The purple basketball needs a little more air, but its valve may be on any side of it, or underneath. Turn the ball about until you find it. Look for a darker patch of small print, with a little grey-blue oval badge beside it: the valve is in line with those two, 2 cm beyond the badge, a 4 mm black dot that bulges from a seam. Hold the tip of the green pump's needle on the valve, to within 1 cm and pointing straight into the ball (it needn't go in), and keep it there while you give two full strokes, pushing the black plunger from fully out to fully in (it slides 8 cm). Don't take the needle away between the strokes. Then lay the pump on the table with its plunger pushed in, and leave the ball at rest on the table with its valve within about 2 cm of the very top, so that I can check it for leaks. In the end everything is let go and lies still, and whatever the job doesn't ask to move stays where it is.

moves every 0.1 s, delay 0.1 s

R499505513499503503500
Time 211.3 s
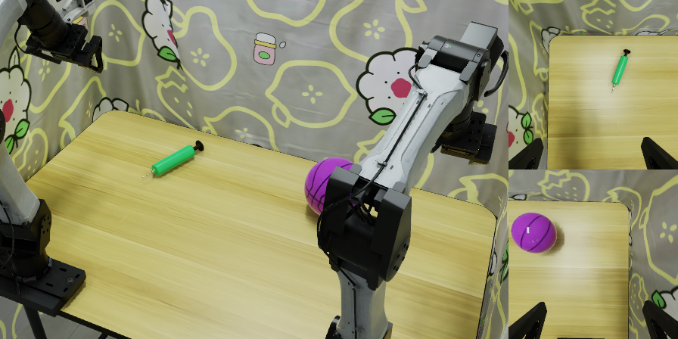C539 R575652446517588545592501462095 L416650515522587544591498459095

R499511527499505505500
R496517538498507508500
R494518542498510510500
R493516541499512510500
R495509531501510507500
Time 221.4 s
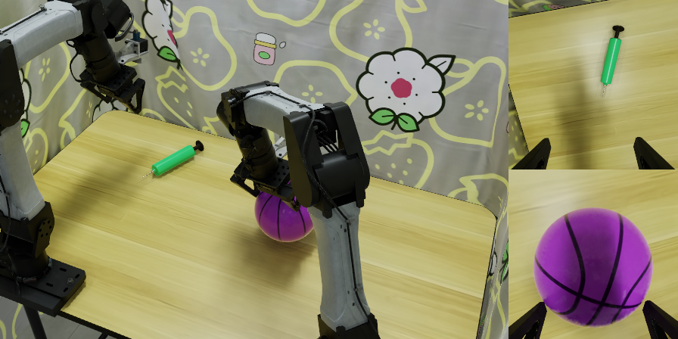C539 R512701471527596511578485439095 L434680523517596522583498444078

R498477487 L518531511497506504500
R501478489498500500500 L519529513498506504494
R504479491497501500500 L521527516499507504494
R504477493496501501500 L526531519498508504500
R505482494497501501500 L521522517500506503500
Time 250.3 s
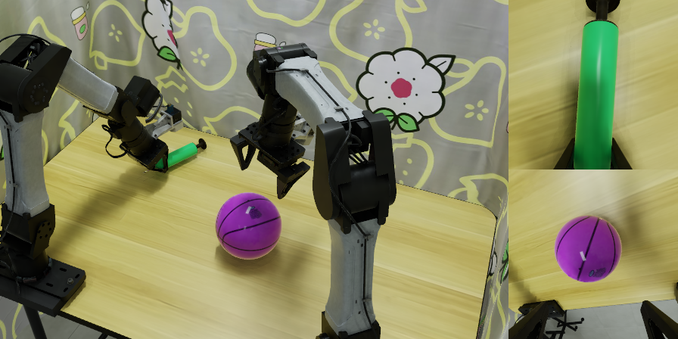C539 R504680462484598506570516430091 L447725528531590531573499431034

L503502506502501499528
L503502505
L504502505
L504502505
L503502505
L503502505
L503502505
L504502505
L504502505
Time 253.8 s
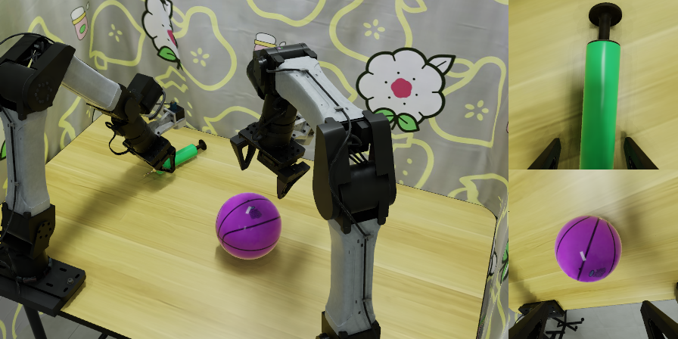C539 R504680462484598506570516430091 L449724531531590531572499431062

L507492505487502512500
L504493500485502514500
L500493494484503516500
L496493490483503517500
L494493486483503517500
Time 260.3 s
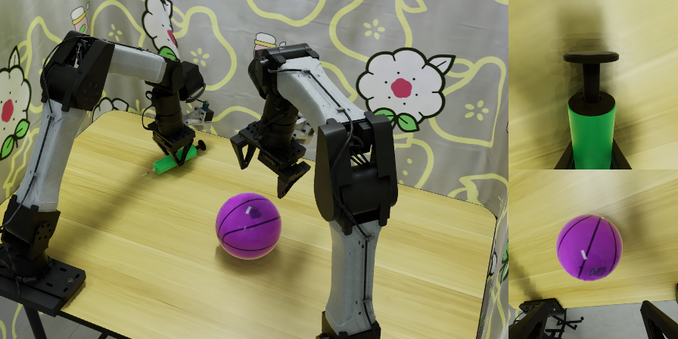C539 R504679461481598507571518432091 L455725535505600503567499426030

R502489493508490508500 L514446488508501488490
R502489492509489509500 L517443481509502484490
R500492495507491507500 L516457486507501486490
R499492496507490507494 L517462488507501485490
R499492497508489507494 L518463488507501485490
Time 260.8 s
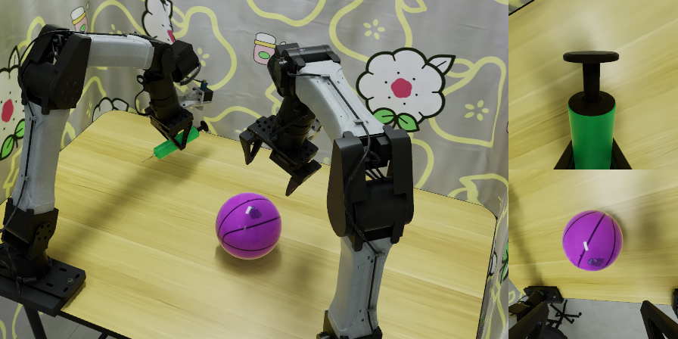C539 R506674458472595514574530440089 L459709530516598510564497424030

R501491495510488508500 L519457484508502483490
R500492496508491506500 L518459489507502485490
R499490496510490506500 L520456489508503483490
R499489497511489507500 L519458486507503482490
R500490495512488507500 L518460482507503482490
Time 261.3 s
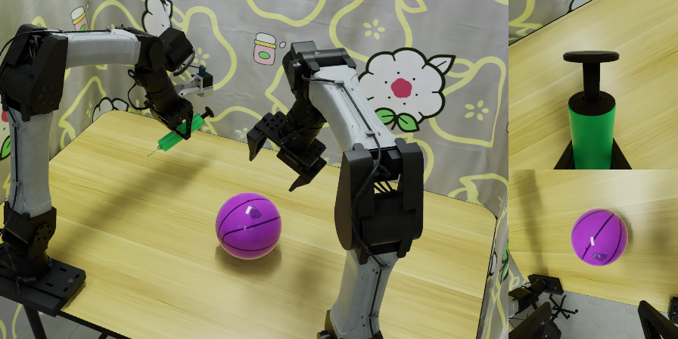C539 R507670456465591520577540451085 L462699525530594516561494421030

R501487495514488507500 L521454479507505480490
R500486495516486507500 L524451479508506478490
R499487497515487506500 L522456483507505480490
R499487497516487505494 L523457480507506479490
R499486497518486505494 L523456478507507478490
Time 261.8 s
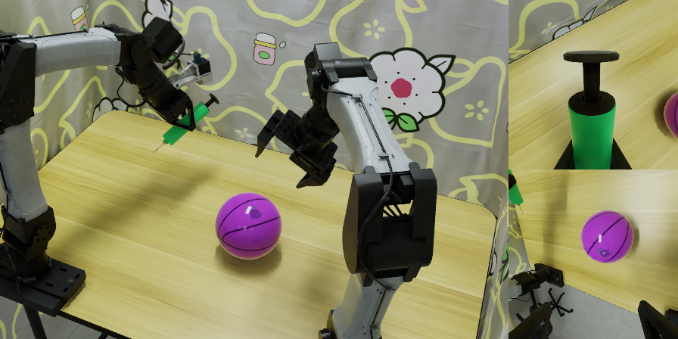C539 R510665453456585529579552467084 L467686516547586519555489417030

R498489498515488505500 L520461481506506481490
R499486498517487504500 L522458480507507479490
R499485498519486504500 L524456478508508477490
R498489499516488503500 L520464482506507480490
R499486498518488502500 L521460479507508479490
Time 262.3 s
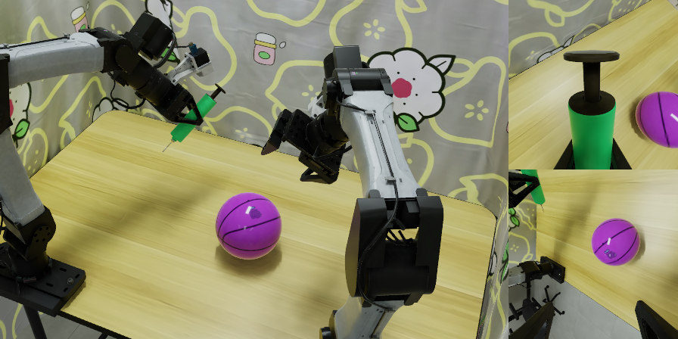C539 R512661450450578538580559487080 L473677507563575519545484412030

R498484498521486502500 L524457478508510476490
R500483496523486501495 L525457472508512474490
R501481496525485500495 L527454469508514472490
R500480496526485499495 L527454470509514472490
R500480497526485498500 L527455470509514472490
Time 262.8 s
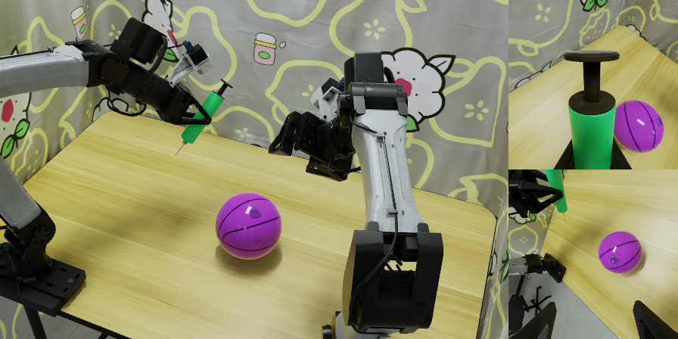C539 R514655447445568549581558510075 L479669497580559514531480407030

R500481497526485497500 L526457469509515472490
R500480497527485497500 L525458469509516471490
R500481497527485496500 L524460469509516471490
R499481496527486495500 L524461468509517471490
R499480496527486494495 L524466468509517472490
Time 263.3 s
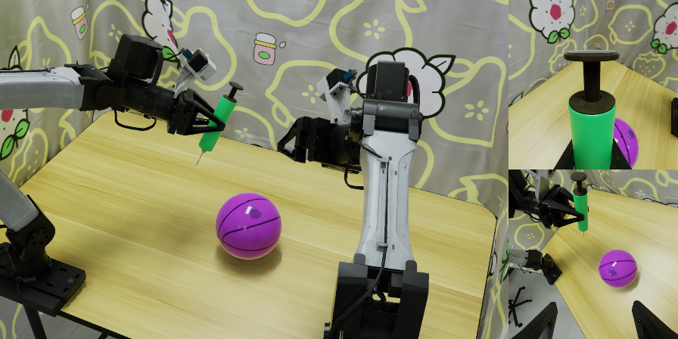C539 R517649445442555560581547535074 L487665485592538501510480403030

R499480496527486493495 L525471469508517473490
R500480496527487492500 L524475469509518473490
R500482496526487492500 L522478470508517474490
R498487497520489494500 L514475478508513478490
R497488498518490495500 L511472479508512478490
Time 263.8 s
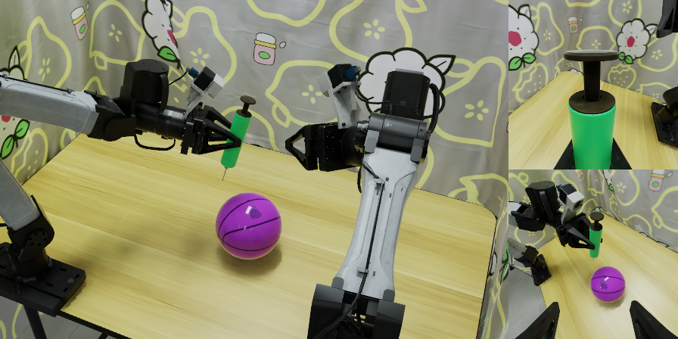C539 R520643442441543568580526554070 L496666474597518484487484402030

R497488498517491495500 L509472481508511479490
R499490499515492495500 L509479480507511481490
R499491499514493496500 L507483481506510484490
R498492499512493497500 L505482484506508485490
R497493499511494497500 L503482486505507486490
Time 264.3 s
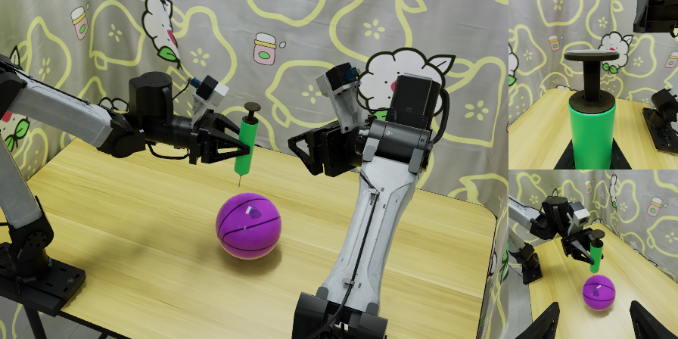C539 R520639440439535571578509562070 L500664468596504473473492404030

R498493499509494498500 L502484487505507487490
R498494499509495498500 L502487488504506489490
R499495500507495499500 L501487490504505490490
R497496501505496500500 L500487494503503492490
R498498502502496501500 L499488498502501494490
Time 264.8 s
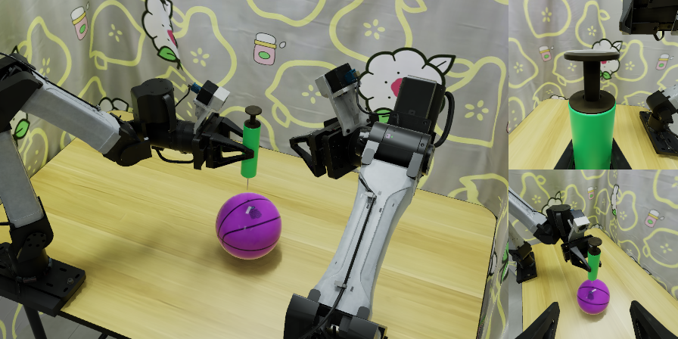C539 R521637440439532572577502564070 L502664465595498468468496405030

R498498502501497501500 L498490499502501495490
R498498502501497501500 L498491499502501496490
R497498502501497502500 L498491499502501496490
R498498502501497502500 L498491498502501496490
R498498502501498502500 L499491498502501496490
R498498502501498502500 L499491498502501496490
R498498502501497502500 L498491498502501496490
R499498502501498502500 L498491498502501496490
R498498502501498502500 L498491498502501496490
R497498502501497502500 L498491498502501496490
R498498502502497502500 L498491498501501496490
R499498502501498502500 L498491498501501496490
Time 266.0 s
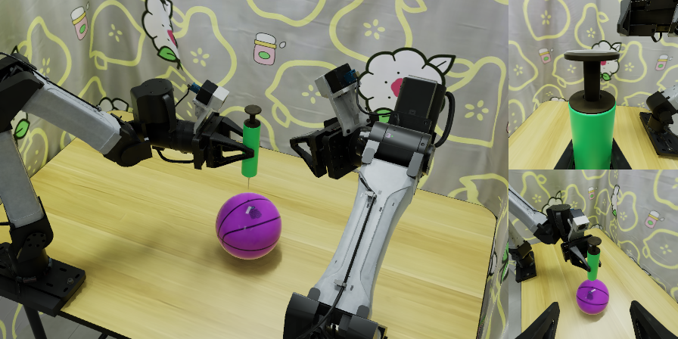C539 R521638440439532572576501564070 L502663465595497468468497405030

R498498502501498502500 L499492498501501496490
R497498502501497502500 L499494499501501497490
R498498502501497501500 L499495499
R499498502501498501500 L499496499
R499498502501498502500 L499496499
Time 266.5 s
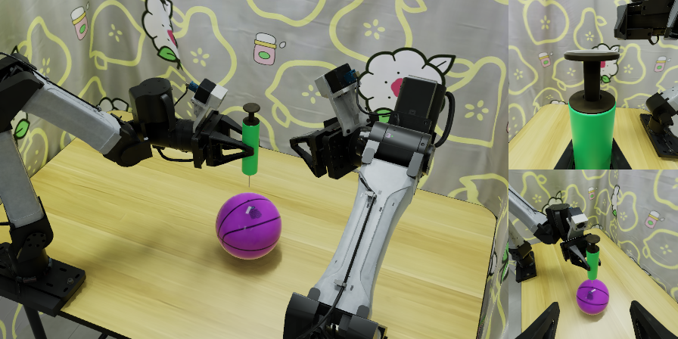C539 R521638440439532572576501565070 L502662465594495467467499405030

R498498502501498502500 L499496499
R498497502501498502500 L499496499
R498497502501497502500 L499496499
R499498502501498502500 L499496499
R498497502501498502500 L500497499
R497497502501497502500 L500497499
R498497502502497502500
R499497502
R498497502501498502500
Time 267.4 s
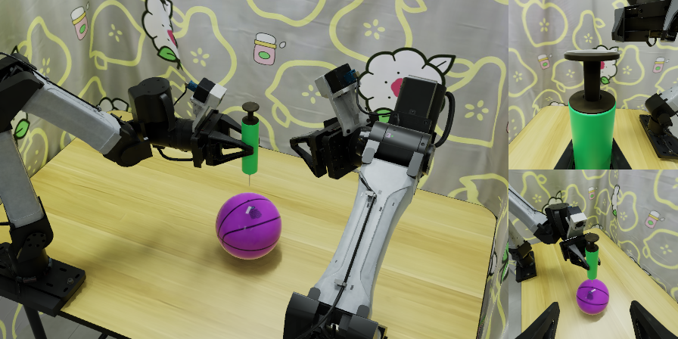C539 R521638440438532572576501565070 L501661464594494467467500406030

R498498502501497502500 L501505500
R498498502501498501500 L501511501500499501490
R498498502 L502517501500498502490
R498498502501498502500 L502521502500497503490
R499498502 L502516503501497501490
R499498502 L503513503501497501490
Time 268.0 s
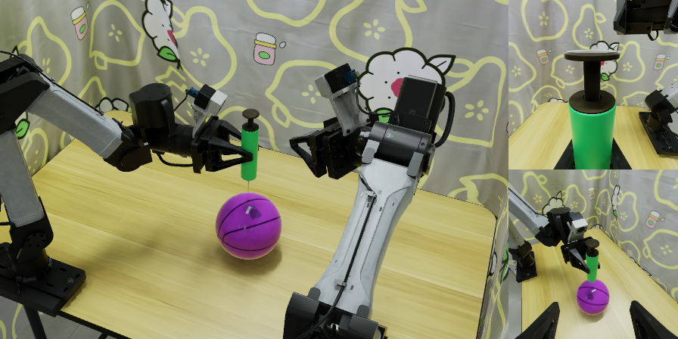C539 R521638440438532572576501565070 L501666464594496467467497406030

R499498502 L503510503502497500490
R499498502 L503508502502497500490
R498498502501498501500 L502510502502497500490
R498498502501498501500 L502511502503497500490
R498498502 L502511503503497500490
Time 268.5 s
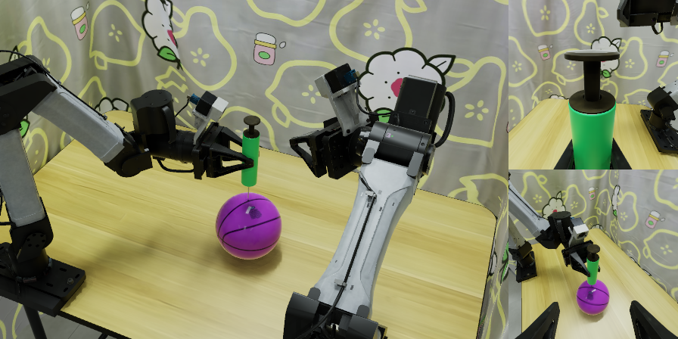C539 R521638440438532572576501565070 L501669464595496469469497405030

R499498502 L502510503503497500490
R499498502 L502507503502497500490
R499498502 L502505502
R499498502 L502503502
R499498502 L502503502
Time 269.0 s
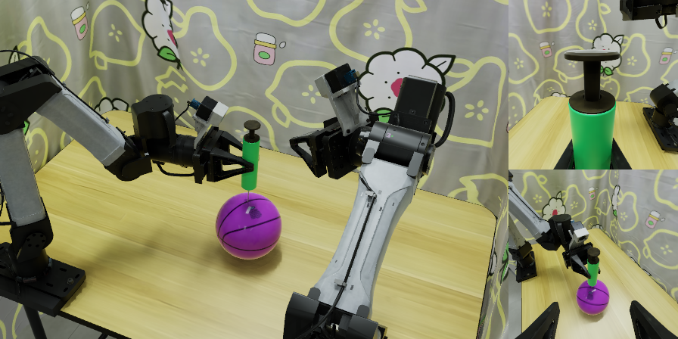C539 R521638440438532572576501565070 L502671465595497470470498405030

R499498502 L502504502
R499498502 L502504502
R499498502 L501504501
R499498501 L501504501
L501504501
L502503502
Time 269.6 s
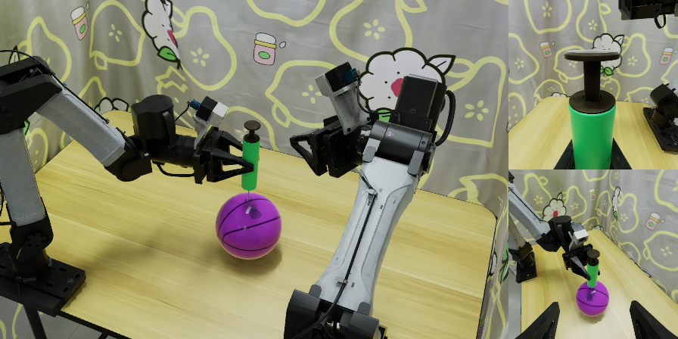C539 R521637441438531572576501565070 L502671465595497470470498405030

L502503502
L501503502
L501503501
L501503501
L501503501
R495504505501500501495 L501503501
R491508510502500502495 L501503501
R485515519503501503494 L501503501
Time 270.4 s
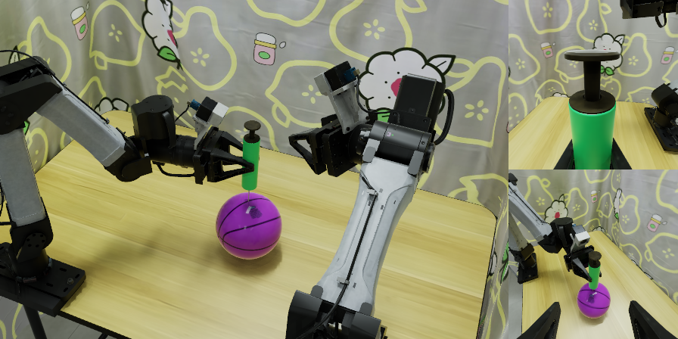C539 R519637441435530570574501567067 L502671465596497471471499404030

R484517528504505504500 L501503501
R486517537505507504500 L501503501
R490515542505509504500 L500503500
R497508539505511503500 L500503500
R495508538506510503495 L500503500
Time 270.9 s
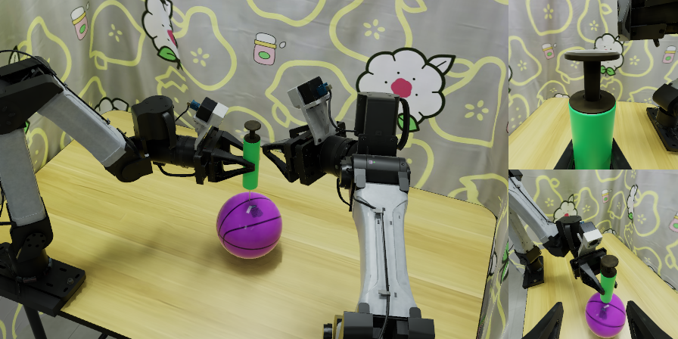C539 R508648450430526567570507571062 L502671465596496472472500404030

R491509537508510504495 L500503500
R486511537509508504495 L500503500
R485510538509508504500 L500503500
R493501531509509503500 L500503500
R495497528509509503500 L500502500
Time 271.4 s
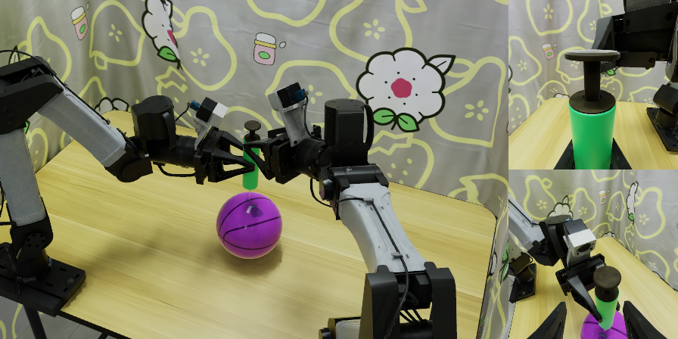C539 R500657462430523568571509570056 L502671465596496472472500404030

R496494525509508503500 L500502500
R493495524508507502500 L500502500
R496500520505507501500 L500502500
R495494520506506501494 L500502500
R495487522507506501494 L500502500
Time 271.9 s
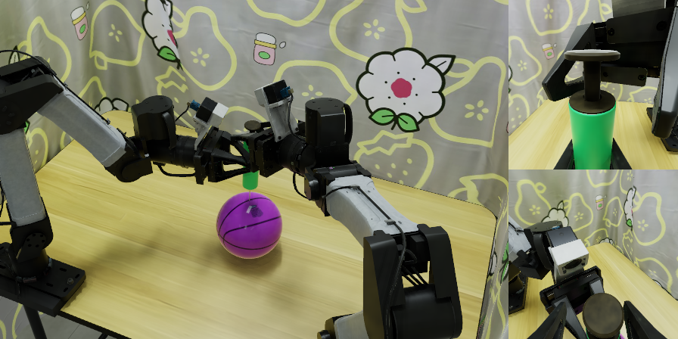C539 R495657468431517570572507569054 L502671465596496472472500404030

R498489517506506501500 L500502500
R502487510506505500500 L500502500
R506485505506505501500 L500502500
R506486504505505500500 L500502500
R506486504505505500500
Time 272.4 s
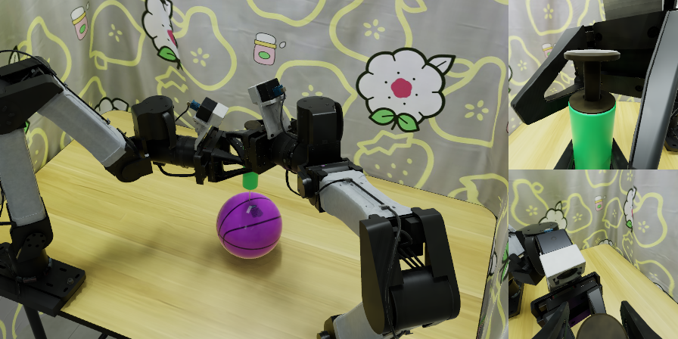C539 R493658471431517570572507569051 L502671465596496472472500404030

R506487504505505500500 L500502500
R506487504505505500500 L500502500
R506487504505505500500
R505487504505504500500
R505487504505504500500
R505487504505504500500
R506487504505505500500
R506487504505505500500
R506487504505505500500
R505486504505504500500
R505487504505504500500
R504487503505503501500
R504489502505503501500
R504489502504503500500
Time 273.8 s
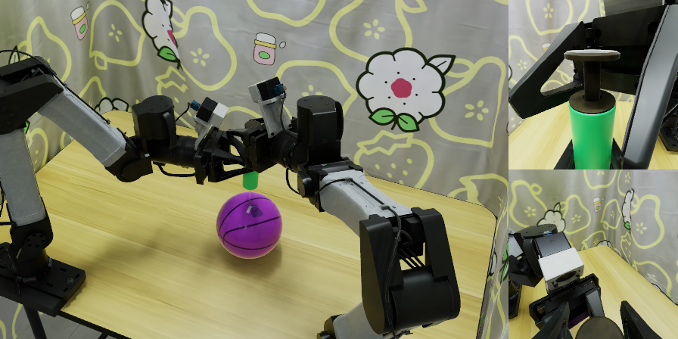C539 R493657471432516571573506568051 L502671465596497472472500404030

R504491502504503500500
R504492502503503500500
R504492502503503500500
R506491499503503500500
R509489495503503499500
R511489493503503499500
R510492495502503499500
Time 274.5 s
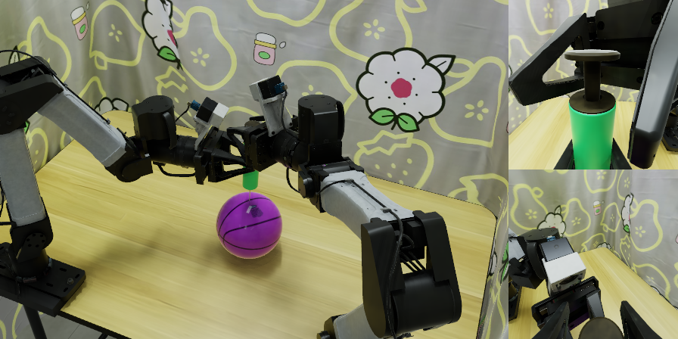C539 R494655470432514572573505568051 L502671465596497472472500404030

R508497499501503498500
R506501502499503498500
R506501502500502498500
R505500502
R505498502
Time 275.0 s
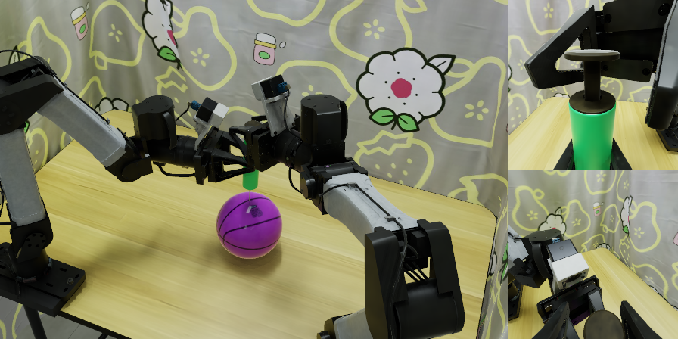C539 R495654469433515572574505568051 L502671465596497472472500404030

R504498502
R504498502
R504498502
R504498502
R504498502
R504498502
R503498501
R502498501
R502499501
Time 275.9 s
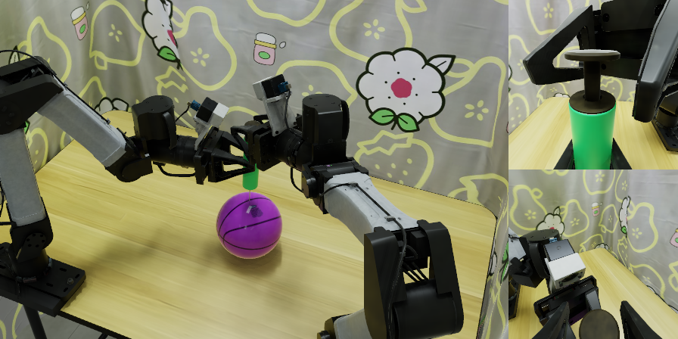C539 R495654469433515573574504567051 L502671465596497472472500404030

R502498501
R502498501
R502498500
R501499500
R501499500
R502499500
R502499500
R501499500
R501499500
R502499501 L500506500500499502490
R502500501 L501512500500497503490
R502500501 L500515500499497505490
L500518500498498506490
L499521500498498507490
L499524501497498508490
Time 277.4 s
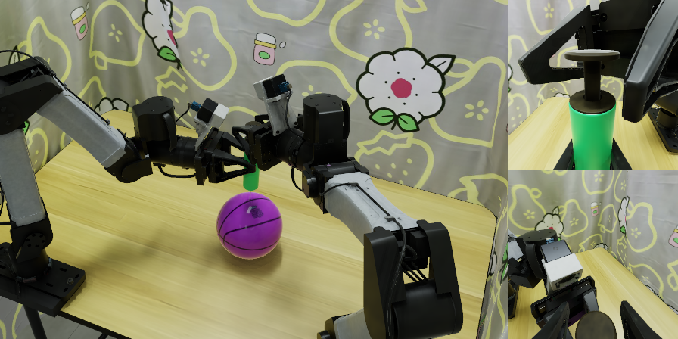C539 R496654470434515573574503567051 L502671465596497472472500404030

R501500501500501501490 L498525500497499508490
R501500501500501501490 L498525500497499508490
R501500501500501500460 L498525501497499508490
R501500500500501500460 L498525501497499508490
R501500500500501500474 L498525501497499509490
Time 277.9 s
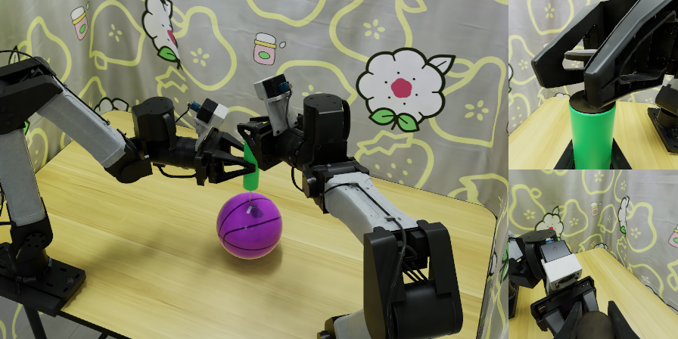C539 R496654470434515573574503567027 L502671465596497473473500404030

R501500501500501501474 L498525500497499508490
R501500501500501501475 L499525500497499509490
L498525500497499509490
L498525500497499509490
R501485499503501501490 L498530500496499510490
R502470497506500502490 L497535500495499512490
R502461496508500502490 L497538500495499513490
R502449496508500502490 L497537500495499513490
R503441496509500502490 L497537500495499513490
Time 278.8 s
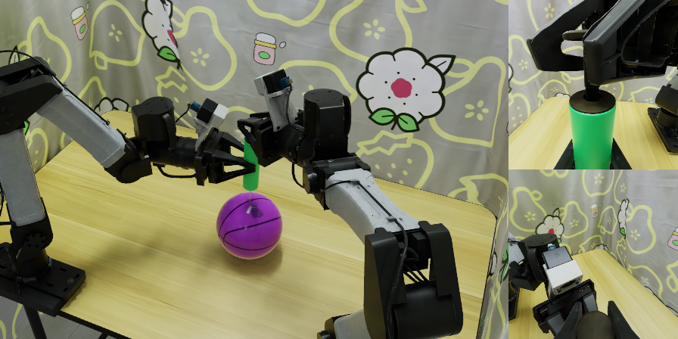C539 R496651470434515573574503567027 L502671465596497473473500404030

R503436498509500502490 L497537500494499513490
R503437500509500502490 L497537500494499513490
R503442499509500502490 L497537499494499513490
R502448499509500502490 L497537499493499513490
R501462499508500502490 L496544498492500516490
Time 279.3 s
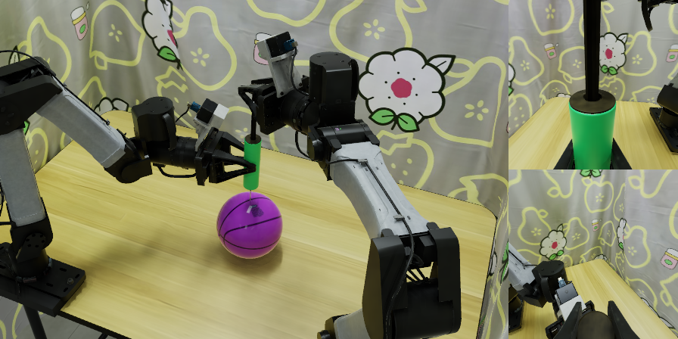C539 R497633469433512573574502567027 L502671465596497474474501404030

R502469499509500502490 L495551498491500519490
R502469498510500502490 L495551498492500518490
R502469498510500502490 L495551498492500518490
R502480500506501501490 L496542498494500515490
R502489501503501500490 L497534499495500512490
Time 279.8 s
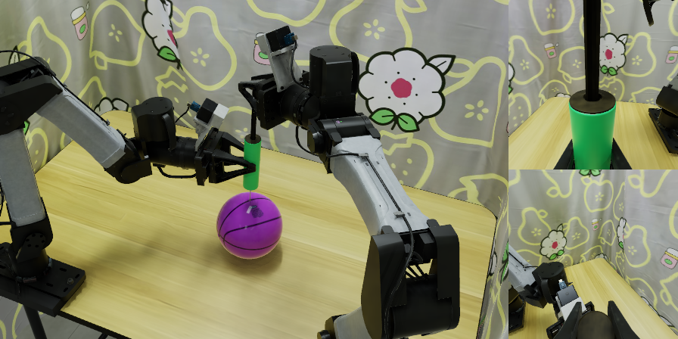C539 R497633470433513573574503567027 L502671465596497474474500404030

R501496502500501500490 L498529499496500510490
R501500502499501500490 L498526499497500509490
R501501502 L499521499498500507490
R501501502498500499490 L499517500498500506490
R501502502 L499514500498501505490
R501502502 L499511500499501504490
R501503502 L499508499500501503490
R501503502 L500505498500502502490
R501503502 L500504498
R501503501 L500504499
R501502500499501500490 L500504498
R501502500 L500505498
R501502500 L500504498
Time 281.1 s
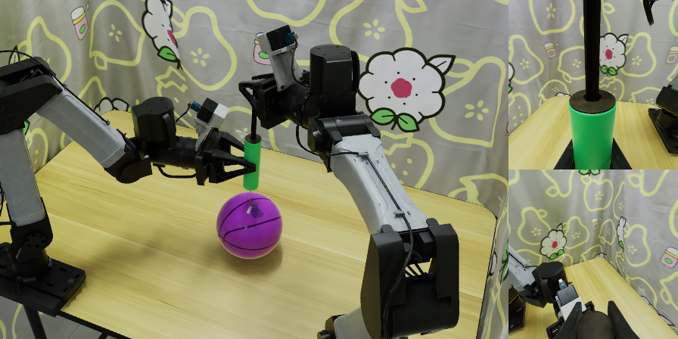C539 R497633470433514573574504567027 L502671465596497474474499404030

R500502499 L500504499
R500502499 L500505498
R500502499 L500504498
R500502499 L500504499
R500502499 L500504499
R500502499 L500504498
R500502500 L500504498
R501502500 L499504499
R501502500 L499505499
R501502500 L499504499
R500502499 L500504499
R500502499499501499490 L500510498500501503490
R501503498 L500516498499500505490
R502503499 L499520498498500506490
R503503499 L499524499498499508490
R501517499497502498490 L498524500498499507490
R500532499495502498490 L498523500498500507490
R500546500494502498490 L498523501498500507490
R500557502493502498490 L498522500498500507490
R500548503493501498490 L498522501497499507490
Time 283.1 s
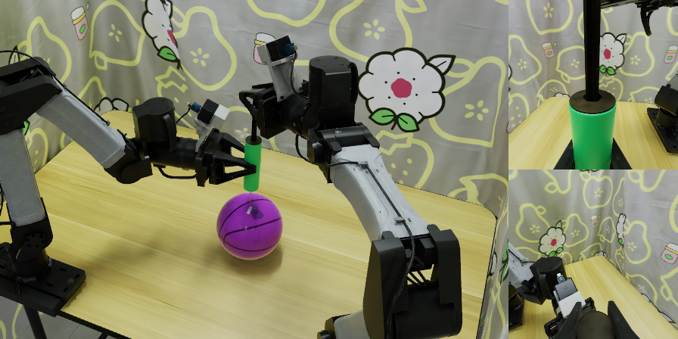C539 R497638469434514574575503567027 L503671464596497473473500404030

R501550502492501498490 L498522502497499507490
R501553501491501497490 L498522501498499507490
R501553501490501497490 L498522501498499507490
R500555501488501497490 L498522501498500507490
R500558502487502497490 L498522501498500507490
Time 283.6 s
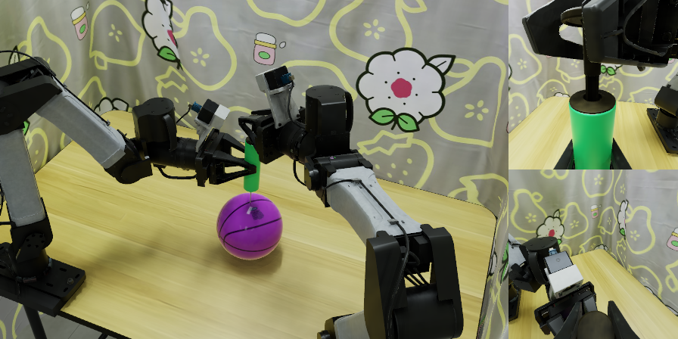C539 R496651469434515573574504567027 L503671464596497473473499404030

R501553502487502497490 L498522501498500507490
R501544501487502497490 L498522502498499507490
R501542501486502496490 L498522501498499507490
R501542501486502496490 L498522501498499507490
R501526502492502498490 L498522501498500507490
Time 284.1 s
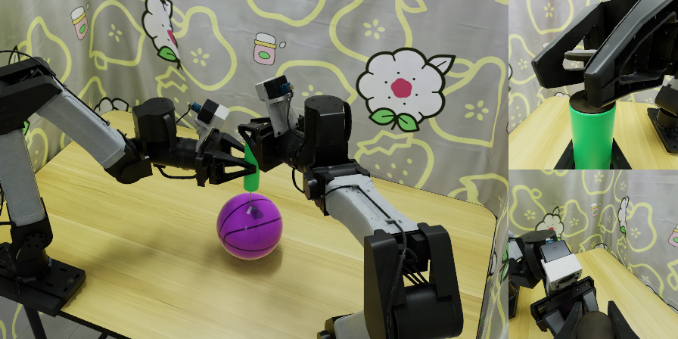C539 R496654469434514573574504567027 L503671464596497473473500404030

R501511503497501499490 L498522500497500507490
R500508504499501499490 L498523500497500507490
R501493502501501500490 L498527501497499509490
R501478501504501501490 L497532501496499511490
R502464500507501501490 L497537500495500513490
R502462500508501502490 L496537500495500513490
R502453499508500502490 L496537500495500513490
R502445498509500502490 L497537500495500513490
R502437499509499502490 L497537500495499513490
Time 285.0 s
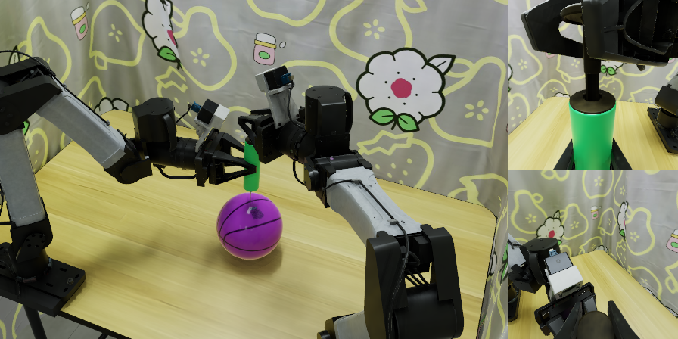C539 R496648469434514573574503567027 L502671464596497473473500404030

R501435501509499502490 L497537500495499513490
R501440501510499502490 L497537500494499513490
R502445501510500502490 L497537499494500513490
R501459501510499502490 L496544499493500516490
R501468501509500502490 L495551498491500518490
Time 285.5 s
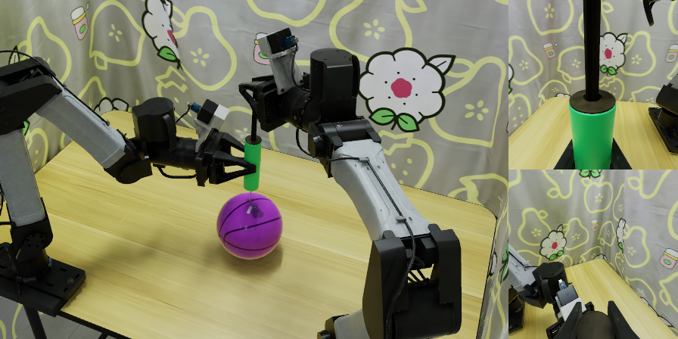C539 R497633469433513573574503567027 L503671464596497473473500404030

R501468500510500502490 L495551498492500518490
R501468500511500502490 L495551498492500518490
R500483502505500501490 L496538499495500513490
R500498504499500500490 L498526500497500509490
R500500504 L498525500497500508490
R500514502497500499490 L498524500497500508490
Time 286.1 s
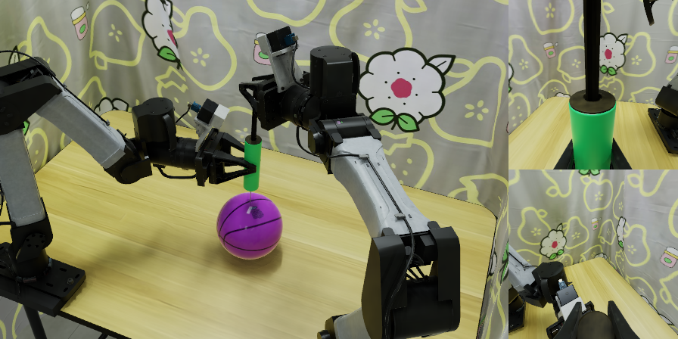C539 R497633469433514573574504567027 L502671464596497474474500404030

R500529500495500498490 L499521500498500507490
R500531500495500498490 L499521500498500507490
R499543500494501498490 L499520500498500506490
R499550500493501498490 L499518500498500506490
R500546501493501498490 L499518501498500506490
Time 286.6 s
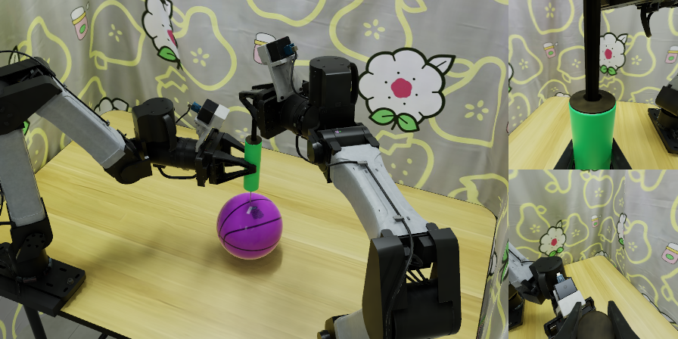C539 R497639469433514573574504567027 L503671464596497474473500404030

R501549501492502498490 L499518501498500506490
R500554501490502497490 L499517501499500505490
R501553501490502497490 L499516501499500505490
R501556501488502497490 L499515502499500505490
R501559502487502497490 L499515502499499504490
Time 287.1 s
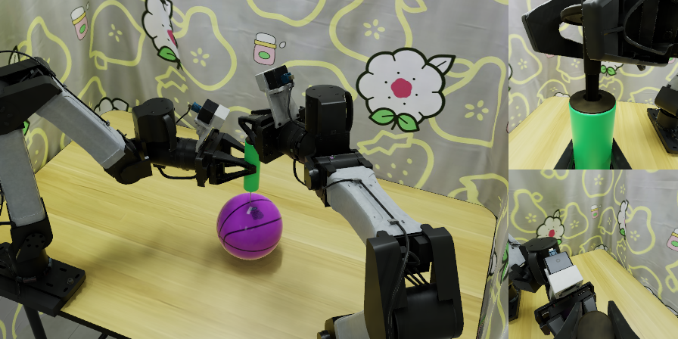C539 R496651469434515573574504567027 L503671464596497473473499404030

R501552502487502497490 L499513502500499504490
R501543501487502497490 L499512502500499504490
R502541501486502496490 L499512501500500503490
R502542501486502496490 L499510501
R501531502490502497490 L499510501
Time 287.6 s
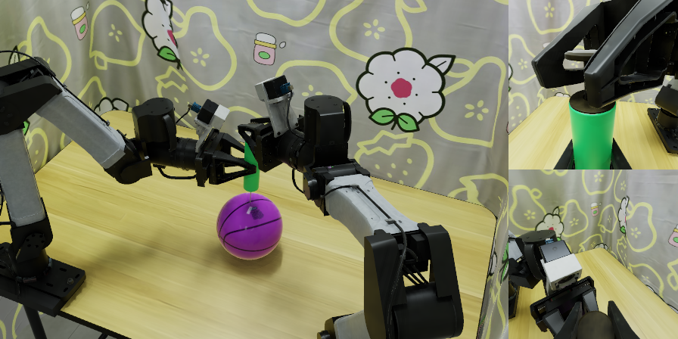C539 R496654469434514573574504567027 L503671464596497473473500404030

R501523503493501498490 L499509502
R501522503493501498490 L499509502
R501516503496501499490 L499508502500499502490
R500510503497501499490 L499508502
R500508504498501499490 L499507502
R501508504 L499504501501500501490
R501508504499501500490 L499501501501501500490
R501507504 L499498501501501499490
R500507503 L499495502502502498490
R500507503 L499493502502502497490
R500506503 L499491501502503497490
R500506503 L499491501502502497490
R500507503 L499491501502502497490
R500507502 L499492501502502496490
R500507503 L499492501502502496490
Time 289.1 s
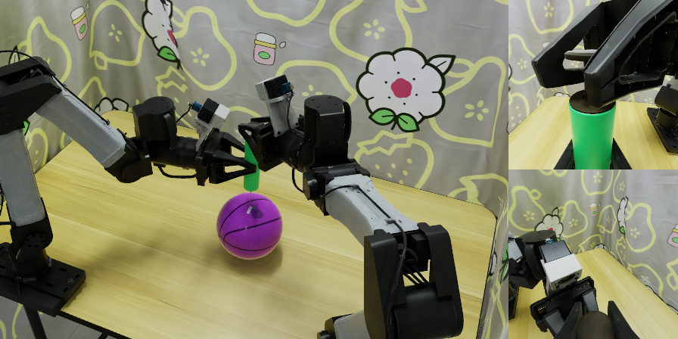C539 R496654469434514574575504566027 L503671464596497473473499404030

R500507502 L498492501502502496490
R500507502 L498491501502502496490
R500507502 L499492501502502496490
R500507502 L499492501502502496490
R500507502 L499491501502502496490
R500507502 L499491501502502496490
R500507502 L499492500502502496490
R500507501 L499491500502502496490
R500506501 L499491500502502496490
R500507501 L499491499502502496490
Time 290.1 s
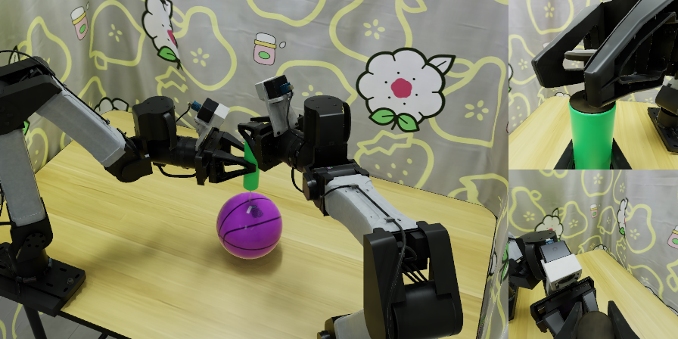C539 R496654470434513574575503566027 L502671465596497473473500404030

R500507501 L499491499502502496490
R500503500499500500515 L499491499502502496490
R500500500500500500515 L499491499502502496490
R500500500500500500523 L499490499502502496490
R500498500500500500511 L500488501502501496490
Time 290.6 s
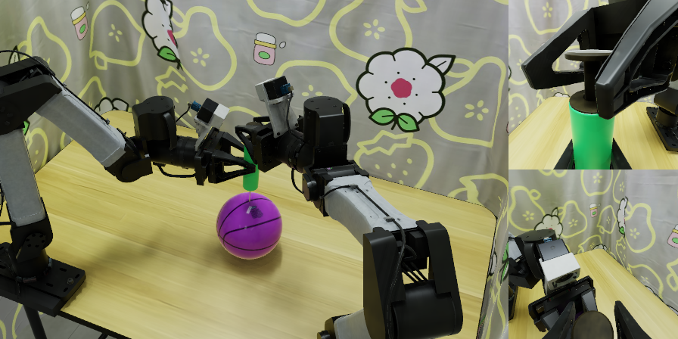C539 R496654470434514574575504566044 L502671464596497471471500404030

R507498489500499500506 L501486502503500493490
R515498479 L502484502504499491490
R522494469 L502476502506499488490
R523489463500497500500 L502467502507499485490
R519483465500496500500 L502459501508498483490
